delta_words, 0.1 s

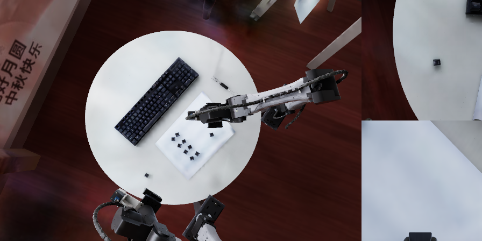R 104 968 118, -37 93 -1, -4 -1 100, 15. L -140 797 -186, -32 91 25, 59 -1 80, 77. Camera 1031, 0 99 11, 100 0 0

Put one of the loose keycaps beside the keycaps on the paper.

R left 15 up 8 near 40 ccw 8 tipright 1 close 15 L left 3 down 29 away 9 tipaway 1 ccw 2 tipleft 2 close 5
